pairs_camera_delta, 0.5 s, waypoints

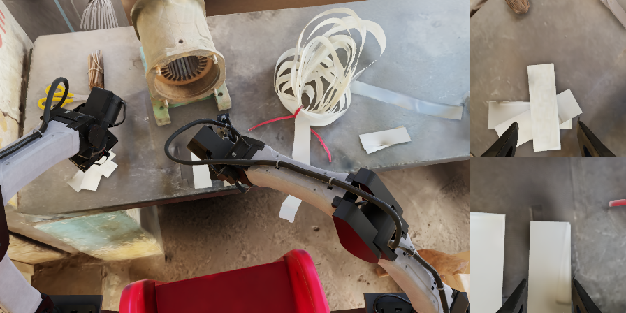R -15 12 920, -5 -6 100, 99 -16 4, 42. L -349 -15 886, -38 10 92, 61 -72 33, 59. Camera 866, 0 -41 -91

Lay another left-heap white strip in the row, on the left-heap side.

R: position x=-9 y=-14 z=-6 rotation rx=+2.3 ry=-1.8 rz=+1.6 grip=-7 | L: position x=-5 y=+8 z=+7 rotation rx=-1.2 ry=-1.0 rz=+0.3 grip=+1
